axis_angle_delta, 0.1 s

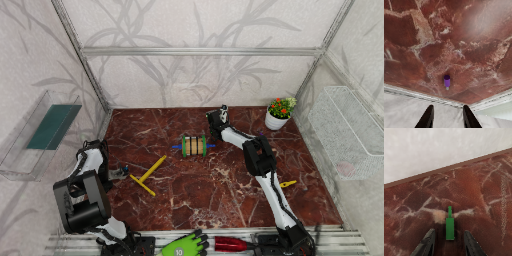R 624 -125 21, 79 -31 -53, -37 -93 0, 35. L 203 442 64, -20 25 -95, -81 -58 1, 35. Camera -124 66 885, 63 -1 -78, -1 -100 1

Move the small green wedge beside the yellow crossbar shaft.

right position: 0.5 -0.2 -0.4; rotation: 0.26 0.56 0.79 0.2; gripper: 3.4
left position: 0.0 0.0 0.0; gripper: 3.5
